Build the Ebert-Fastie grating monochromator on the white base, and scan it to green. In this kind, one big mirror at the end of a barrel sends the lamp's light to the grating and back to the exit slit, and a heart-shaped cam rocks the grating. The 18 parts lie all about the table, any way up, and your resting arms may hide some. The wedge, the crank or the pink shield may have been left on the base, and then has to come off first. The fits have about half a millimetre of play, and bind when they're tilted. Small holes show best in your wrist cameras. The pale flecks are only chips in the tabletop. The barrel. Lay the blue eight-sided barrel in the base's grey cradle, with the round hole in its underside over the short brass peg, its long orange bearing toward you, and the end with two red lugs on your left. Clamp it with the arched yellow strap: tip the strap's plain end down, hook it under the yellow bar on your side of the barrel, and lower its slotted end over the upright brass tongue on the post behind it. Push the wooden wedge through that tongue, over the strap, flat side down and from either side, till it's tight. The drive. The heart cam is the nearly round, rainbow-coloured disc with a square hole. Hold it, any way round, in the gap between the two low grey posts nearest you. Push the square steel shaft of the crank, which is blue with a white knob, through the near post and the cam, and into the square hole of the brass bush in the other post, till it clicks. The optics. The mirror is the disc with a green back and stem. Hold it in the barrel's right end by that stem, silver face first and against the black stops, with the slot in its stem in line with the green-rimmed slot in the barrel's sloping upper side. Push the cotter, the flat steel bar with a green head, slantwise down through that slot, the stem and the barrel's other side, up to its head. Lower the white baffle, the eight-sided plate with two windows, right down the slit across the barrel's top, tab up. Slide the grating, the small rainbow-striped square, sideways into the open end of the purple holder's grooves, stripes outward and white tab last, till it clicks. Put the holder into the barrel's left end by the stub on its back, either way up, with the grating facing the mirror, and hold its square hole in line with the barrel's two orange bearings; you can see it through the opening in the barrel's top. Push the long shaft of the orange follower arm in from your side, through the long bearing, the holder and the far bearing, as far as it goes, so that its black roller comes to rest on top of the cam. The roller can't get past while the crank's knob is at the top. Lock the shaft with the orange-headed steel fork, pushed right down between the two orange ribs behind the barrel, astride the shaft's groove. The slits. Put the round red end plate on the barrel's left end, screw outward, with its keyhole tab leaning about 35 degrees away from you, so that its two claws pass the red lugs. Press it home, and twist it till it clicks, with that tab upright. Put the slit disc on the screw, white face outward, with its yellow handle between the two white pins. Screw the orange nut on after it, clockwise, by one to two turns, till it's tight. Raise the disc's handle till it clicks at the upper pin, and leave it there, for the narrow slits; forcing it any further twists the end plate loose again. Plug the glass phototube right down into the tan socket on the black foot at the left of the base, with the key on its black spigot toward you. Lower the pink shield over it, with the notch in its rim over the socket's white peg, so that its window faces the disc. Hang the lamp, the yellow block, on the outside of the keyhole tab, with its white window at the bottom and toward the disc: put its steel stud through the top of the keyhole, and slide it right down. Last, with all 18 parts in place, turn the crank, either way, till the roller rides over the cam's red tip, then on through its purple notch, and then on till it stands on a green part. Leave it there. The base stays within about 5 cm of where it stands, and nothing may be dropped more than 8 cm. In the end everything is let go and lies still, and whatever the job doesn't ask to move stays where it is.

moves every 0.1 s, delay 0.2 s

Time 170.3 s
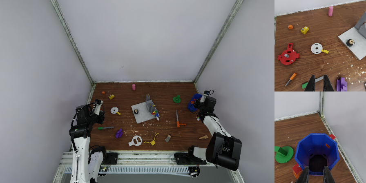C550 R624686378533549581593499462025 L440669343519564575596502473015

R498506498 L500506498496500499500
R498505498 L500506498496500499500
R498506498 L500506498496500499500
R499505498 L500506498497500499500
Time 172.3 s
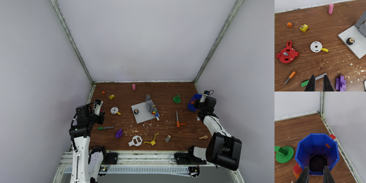C550 R624686378533549581593499463025 L440670342519566573596501474015

R499504498 L501502499
R499505498 L500502499
R499505498 L500502500
R499505498 L501502500
R499505498
R500504498
R500504498
R500504498
R499504499
R499505499
R499505499
R500506498
R500506498
R499506498
R499506499
R499506499
R500506498
R500506498
R499506498
R499506499
R499506498
R500506498
R500506498
R499506498
R499506499
R499506499
R501508501499501500540
R502510505499501500540
R503511507499501501540
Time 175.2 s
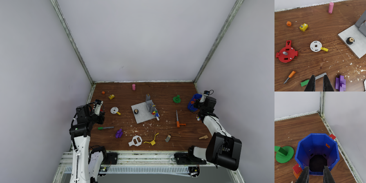C550 R624686378533549581593499463034 L440671342519566572596501474015

R506501511502501499531
R508488515507502497521
R509482519509502497506
R510479521510502496500
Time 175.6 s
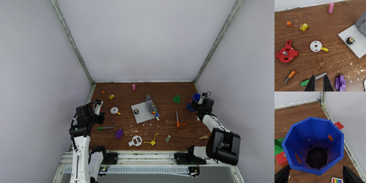C550 R623696377531558575593499463091 L440671342519566572596501474015

R511477523511502496500
R512471526513502495500
R513468528514502495500
R513466528515502495500
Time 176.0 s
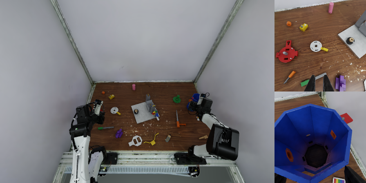C550 R624701378530562573593499463094 L440671342519566572596501474015

R513465527515502495500
R512464526515502495500
R511464527515501494500
R511465527514501494500
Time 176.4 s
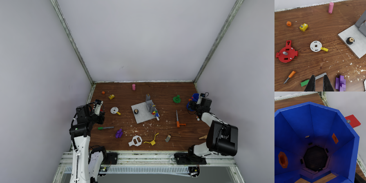C550 R624703381530562573593499463094 L440671342519566572596500474015

R511464526514502495500
R511463523514502495500
R510462521514502495500
R510463520514502495500
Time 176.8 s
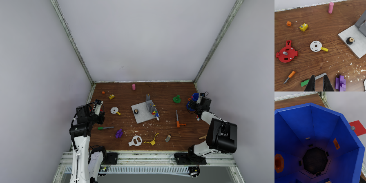C550 R625704383530562573593499463094 L440671342519566572596500474015

R510463520514502495500
R510463520514502495500
R510463520514502495500
R509463520514502495500
R509465518513501495500
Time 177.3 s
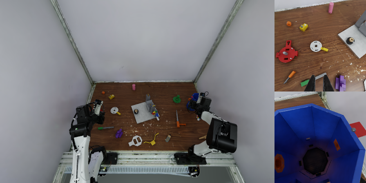C550 R625704383530561573593499463094 L440671342519566572596500474015

R507473513511501496500
R505480509508501497500
R504483508507501497500
R504484507507501497500
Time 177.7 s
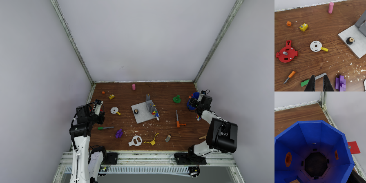C550 R626699386531556577593499463094 L440671342519566572596500474015

R505483507507501497500
R505484507507501497500
R504484507506501497500
R503484507506501497500
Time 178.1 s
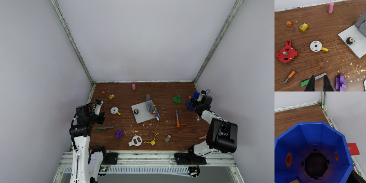C550 R626699386531556577593499463094 L440671342519566572596500474015

R504485506506501498500
R505485506506502498500
R505485506506502497500
R504485506506501497500
R505485506506502497500
R505485506506502497500
R504485506506501497500
R506485506506502497500
R506485506506502497500
R505485506506502498500
R505485506506502497500
R505485506506502497500
R505485506506502497500
R506485506506502497500
R506485506506502497500
R505486505506502498500
R504487505505501498500
R504488504505501498500
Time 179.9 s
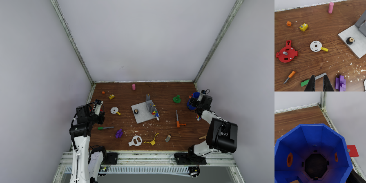C550 R627698387531555578593499463094 L440671342519566572597500474015

R504489504504501498500
R503489504504501498500
R503489504504501498500
R503489504504501498500
R504489504504501498500
R504489504504501498500
R503489504504501498500
R503490503504501499500
R503490503503501499500
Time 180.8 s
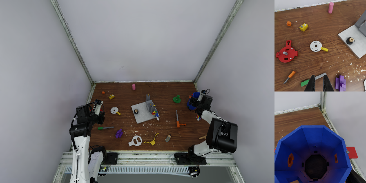C550 R627697387532554578593499463094 L440671342519566572597500474015

R503491503503501499500
R502491503503501499500
R502492503503501499500
R502492503503501499500
R502492502503501499500
R503492502503501499500
R503492502503501499500
R502492503503501499500
R502492503503501499500
R502492503503501499500
R503492502503501499500
R503492502503501499500
R502492503503501499500
R502492503503501499500
R502492503503501499500
R503492502503501499500
R503492502503501499500
R502492503503501499500
R502492503503501499500
R502492503503501499500
R503492502503501499500
R503492502503501499500
R502492502503501499500
R501493502
R502493502
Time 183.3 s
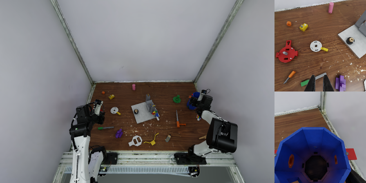C550 R627697388532553579593499463094 L440671342519566572597500474015

R502493502
R502494501
R502494502
R502494501
R502494502
R502494502
R502494502
R502494502
R501494502
R501494502
R501494501
R502495501
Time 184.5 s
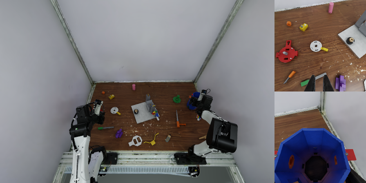C550 R627696388532552579593499463094 L440671342519566572597500474015

R501495501
R501495501
R501495501
R501495501
R501495501
R501495501
R501495501
R500495501
R500495501
R501495501
R501495501
R501495501
R501495501
R501495501
R500495501502500500477
R500495501501500499477
R500495501501500500479
R501495501502500500479
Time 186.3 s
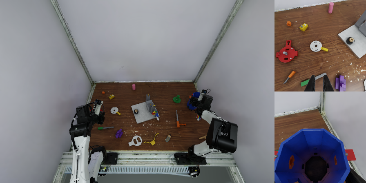C550 R627696388532552579593499462093 L440671342519566572597500474015

R501495501502500500479
R500495501
R499495502
R499495502
R500495501
R500495501
R500495501
R499495502
R499495502
R499495502
R500495501
R500495501
R500495501
R499495502
R500498501501500500514
R500500500500500500500
R501503498499500500500
R500507497498500501500
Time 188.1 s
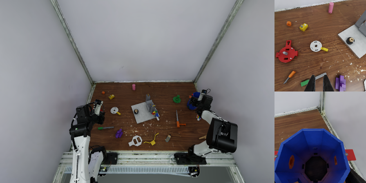C550 R627696388533552579593499462093 L440671342519566572597500474015

R500510496497500501500
R500508496497500501500
R500507497
R500506497498500501500
R500504498
R499503498499500500500
R499502499
R500502499
R500502499
R500502499
R500502499
R500502499
R500502499
R500502499
R501502498
R500502499
R500502499
R500502499
R500502499
R500502499
R497496492
R494490484500500500500
R492485478
R490486473
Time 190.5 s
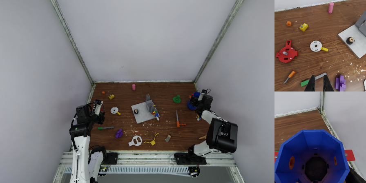C550 R627695388533551579593499462094 L440671342519566572597500474015

R487494468497499501500
R485503464494499502500
R485507463492500503500
R486509467492500503500
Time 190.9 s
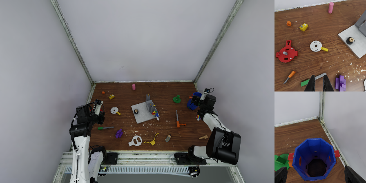C550 R625684382534544583593499462094 L440671342519566572597500474015

R489515474492500503500
R493525485491500503500
R496530494491500503500
R497530499492500503500
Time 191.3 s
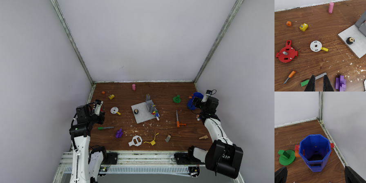C550 R623679375535543583592499461094 L440671342519566572597500474015

R498529502492499503500
R498524503494499502500
R498520504496499502500
R499516505497499501500
